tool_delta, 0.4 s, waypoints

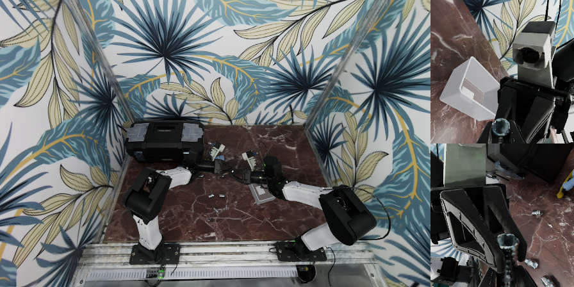R 88 742 385, -93 29 25, 37 82 43, 19. L 82 728 413, 98 18 1, 16 -86 -49, 15. Camera 896, 1 79 61, 100 -1 0

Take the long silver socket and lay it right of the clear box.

R500500500500500500488 L500500500500500500485
